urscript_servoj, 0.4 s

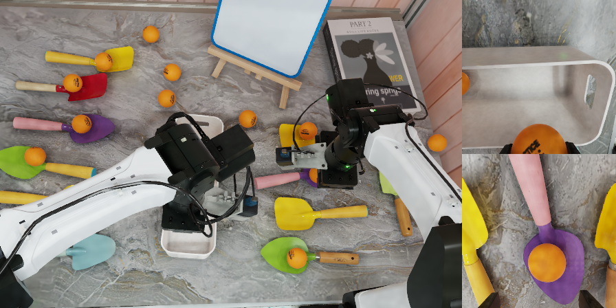R joints 7 90 63 -58 1 -80, 286 -270 78, 8 0 -100, 100 -5 8, 57. L joints -58 108 97 -80 0 38, 188 7 135, -1 1 -100, -100 10 1, 39. Camera -4 0 856, 38 -10 -92, -4 -100 9
servoj([0.1191, 1.5703, 1.0956, -1.0051, 0.0105, -1.3929]) # right
rq_move(99) # right
servoj([-1.0094, 1.8859, 1.7004, -1.3965, -0.0049, 0.6565]) # left
rq_move(149) # left

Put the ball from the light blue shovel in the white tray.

servoj([0.1057, 1.6169, 1.0282, -0.8768, 0.0111, -1.4048]) # right
rq_move(97) # right
servoj([-1.0067, 1.9116, 1.5927, -1.2599, -0.0045, 0.6601]) # left
rq_move(160) # left
